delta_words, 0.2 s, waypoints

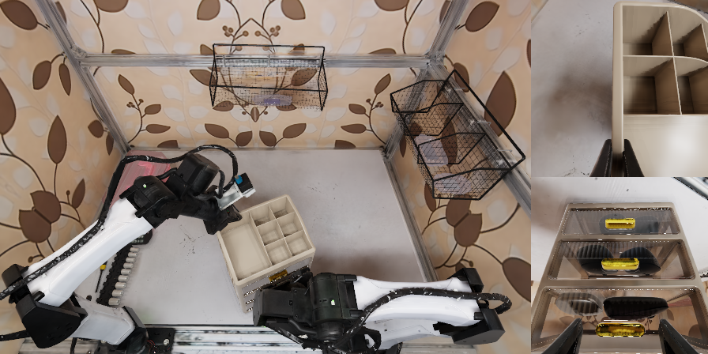R 33 672 221, -25 79 56, -92 -1 -39, 70. L -80 605 366, 57 78 25, 41 0 -91, 9. Camera 883, -1 78 63, 100 1 0

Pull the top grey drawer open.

R left 1 away 4 tipnear 3 cw 1 tipleft 4 close 5 L close 6
